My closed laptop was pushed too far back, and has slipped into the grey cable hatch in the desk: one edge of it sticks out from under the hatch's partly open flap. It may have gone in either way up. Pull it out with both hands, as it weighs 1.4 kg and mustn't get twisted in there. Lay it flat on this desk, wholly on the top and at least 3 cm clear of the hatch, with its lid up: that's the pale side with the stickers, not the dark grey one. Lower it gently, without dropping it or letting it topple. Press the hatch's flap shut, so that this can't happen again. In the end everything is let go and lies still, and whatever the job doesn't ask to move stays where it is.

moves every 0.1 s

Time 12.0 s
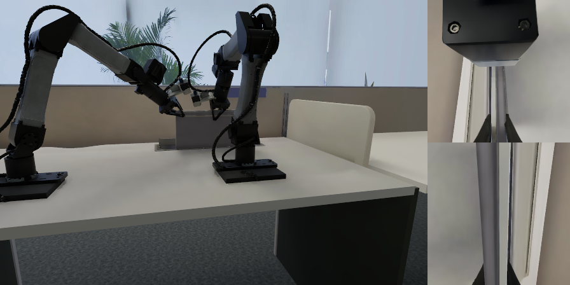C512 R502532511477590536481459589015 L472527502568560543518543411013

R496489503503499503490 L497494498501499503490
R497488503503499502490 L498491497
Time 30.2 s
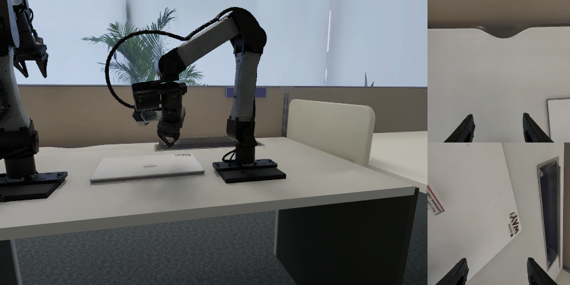C512 R469541453488578562515440579063 L353492468490587548598500521052

R507494548488523518500
R506497547487522517500
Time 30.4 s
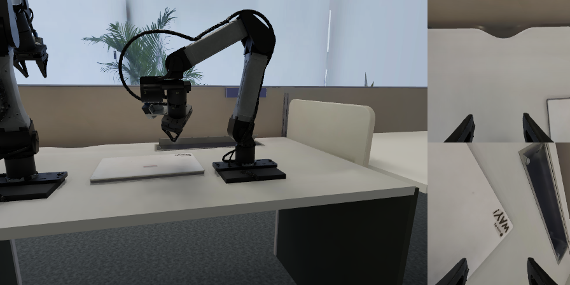C512 R472540463492579560533445577063 L353492468490587548598500521052

R504498547487521517500
R502498547487519518500
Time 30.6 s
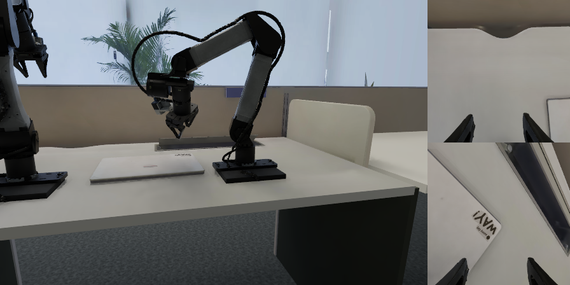C512 R476539472496582558549452572063 L353492468490587548598500521052

R500497549487519519500
R498497551488518520500
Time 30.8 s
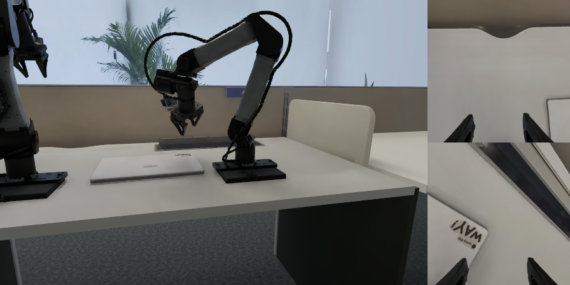C512 R479539482499584554564459565063 L353492468490587548598500521052

R495497553489518521500
R492496556490518522500
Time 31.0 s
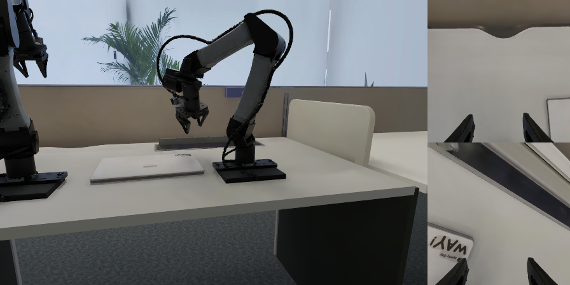C512 R484540491501587550576467556063 L353492468490587548598500521052

R489494561491518523500
R485493568493518524500
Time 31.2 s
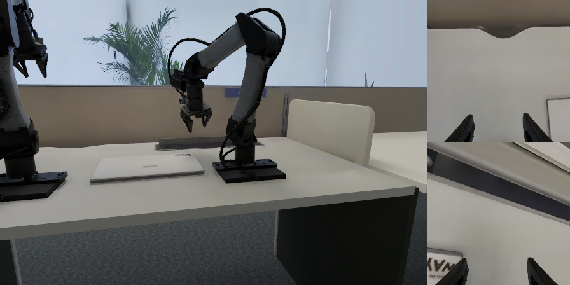C512 R486541500503590544586475545063 L353492468490587548598500521052

R484494574495519524500
R482504579497517523500
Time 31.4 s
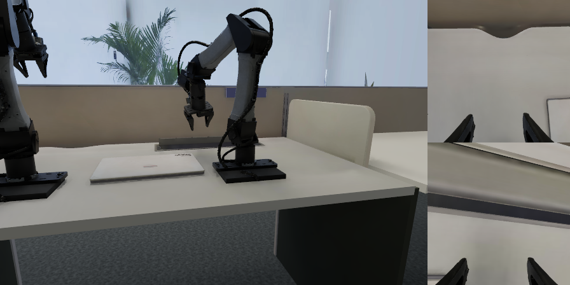C512 R488542511502591541593483533063 L353492468490587548598500521052

R481513584499516522500
R480526564502509518500
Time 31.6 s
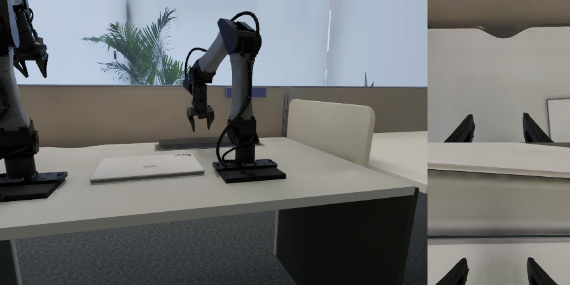C512 R489548523501593537597490522063 L353492468490587548598500521052

R479532545505503514500
R479532524506499511500
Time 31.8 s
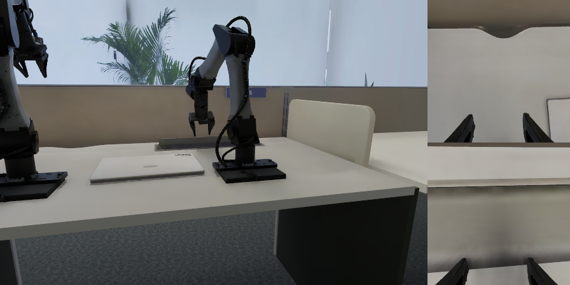C512 R489554528500593538598492519063 L353492468490587548598500521052

R480533514505497509500
R484528510503497508500
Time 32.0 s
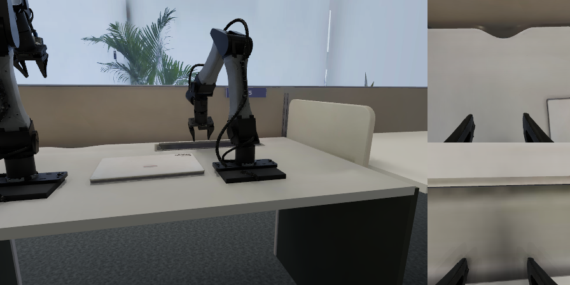C512 R488560528499593538598493519063 L353492468490587548598500521052

R485521508503497507500
R485514510504497507500
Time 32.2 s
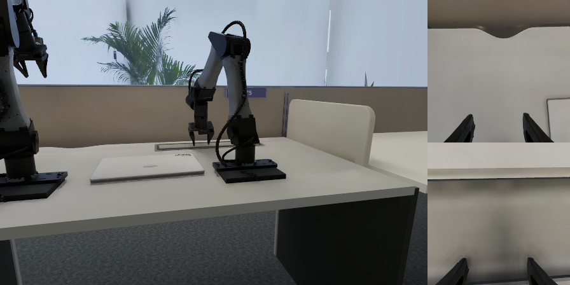C512 R488564528499593537598494519063 L353492468490587548598500521052

R485511510504497507500
R486512509503498506500
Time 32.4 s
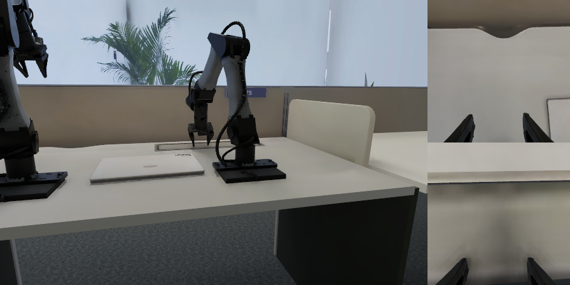C512 R487565529498592539598495519063 L353492469490587548598500521052

R488516505501497505500
R491517500499497504500
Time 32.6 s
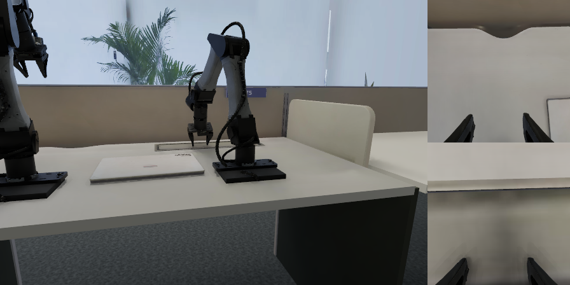C512 R487565530497591541598495519063 L353492468490587548598500521052

R500500500500500500500
R500500500
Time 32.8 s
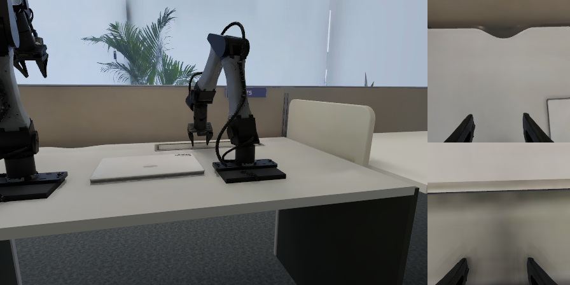C512 R486565530496591542598496518063 L353492468490587548598500521052

hold
hold
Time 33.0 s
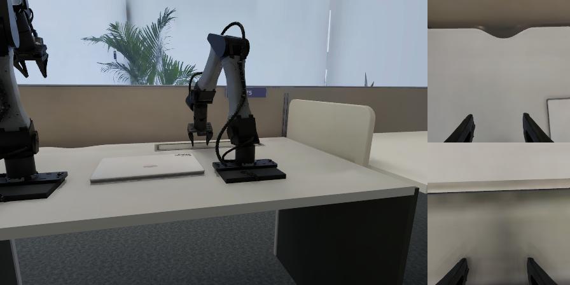C512 R486565530496591542598496518063 L353492469490587548598500521052

R499485497
R497469494498498501500
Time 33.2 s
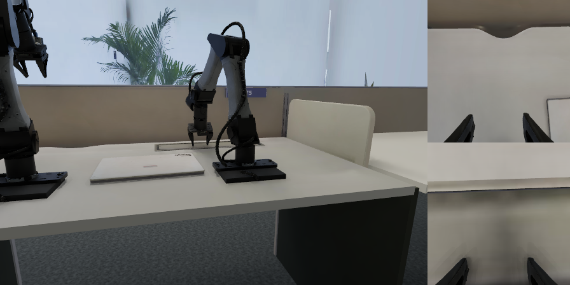C512 R487564529498592540598495518063 L353492468490587548598500521052

R497446486498497502500
R494425483501496505500
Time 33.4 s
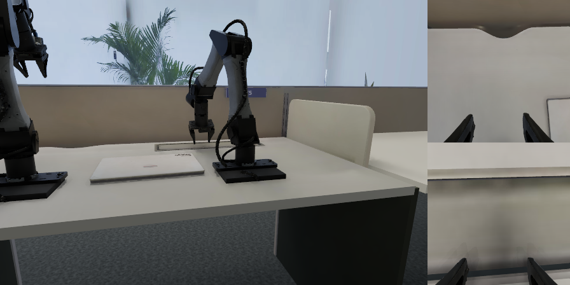C512 R489558527499593537598493518063 L353492468490587548598500521052

R493415475503496506500
R494419464501496506500
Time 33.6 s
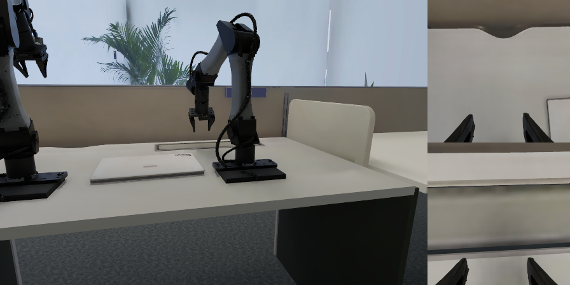C512 R488544524497591540598495519063 L353492468490587548598500521052

R497438459498496504500
R500453460497497503500
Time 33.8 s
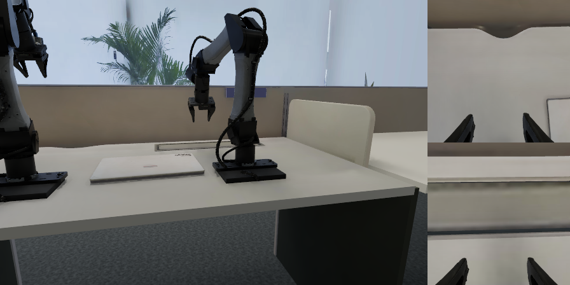C512 R489535518495591540598496521063 L353492468490587548598500521052

R499472473497498502500
R496483486499499503500
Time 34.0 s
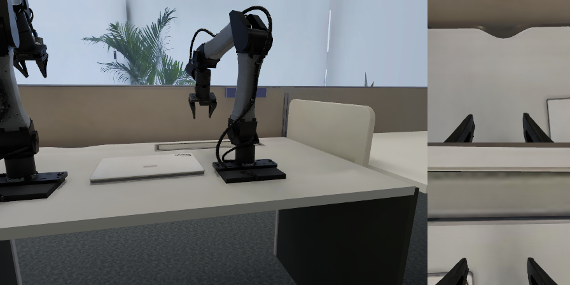C512 R490532513496593538598495521063 L353492468490587548598500521052

R494488498501499503500
R491489503502499504500
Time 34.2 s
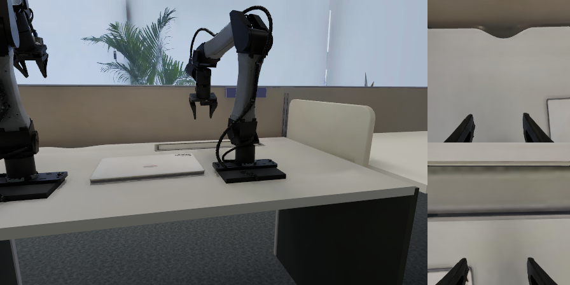C512 R491532511498593536598495521063 L353492468490587548598500521052

R490488505503498505500
R489487506504498505500
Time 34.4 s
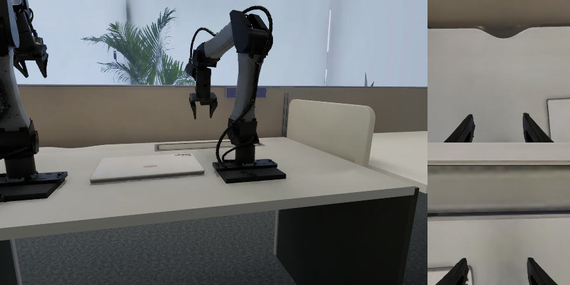C512 R491531511497593536598495521063 L353492468490587548598500521052

R489489505504498505500
R491492504503498504500
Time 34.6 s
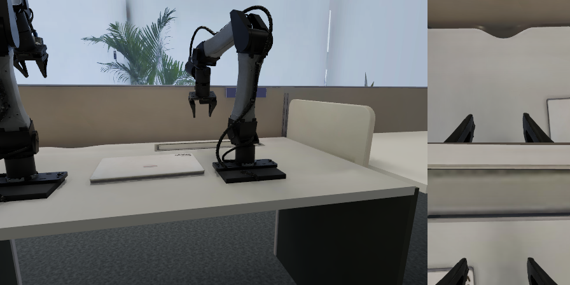C512 R490530512496593537598496521063 L353492468490587548598500521052

R493495503502499504500
R495495503502499503500
